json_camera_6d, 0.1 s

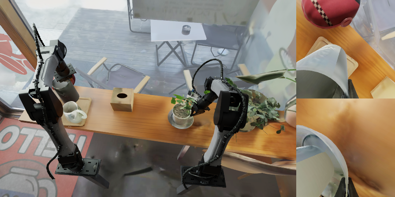R 248 92 953, -45 65 61, 83 6 55, 5. L -434 -103 918, -13 36 92, 81 -49 31, 8. Camera 888, 1 -57 -82
{"right": {"position": [0.248, 0.092, 0.953], "rotation": [-0.326, -0.756, 0.567, 0.831, 0.057, 0.554], "gripper": 0.005}, "left": {"position": [-0.434, -0.103, 0.918], "rotation": [-0.567, -0.793, 0.223, 0.813, -0.494, 0.308], "gripper": 0.008}}

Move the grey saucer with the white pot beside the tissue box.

{"right": {"position": [0.216, 0.075, 0.958], "rotation": [-0.237, -0.794, 0.560, 0.849, 0.111, 0.517], "gripper": 0.000}, "left": {"position": [-0.397, -0.115, 0.930], "rotation": [-0.504, -0.824, 0.259, 0.857, -0.440, 0.269], "gripper": 0.000}}
